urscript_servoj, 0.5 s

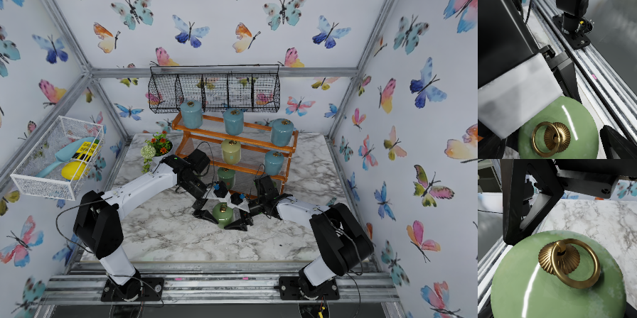R joints 28 89 42 -2 -65 -45, 207 -16 135, -19 93 -31, 98 19 -3, 75. L joints -36 101 84 -62 50 76, 213 -4 181, -36 -69 -63, -89 45 2, 89. Camera -122 -59 872, 63 -1 -78, -1 -100 0
servoj([0.4960, 1.5594, 0.7300, -0.0429, -1.1365, -0.7897]) # right
rq_move(41) # right
servoj([-0.6227, 1.7675, 1.4637, -1.0904, 0.8809, 1.3241]) # left
rq_move(0) # left

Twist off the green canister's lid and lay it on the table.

servoj([0.4862, 1.6139, 0.7433, -0.0171, -1.2137, -0.8344]) # right
rq_move(159) # right
servoj([-0.6316, 1.7449, 1.4730, -1.1045, 0.8903, 1.3035]) # left
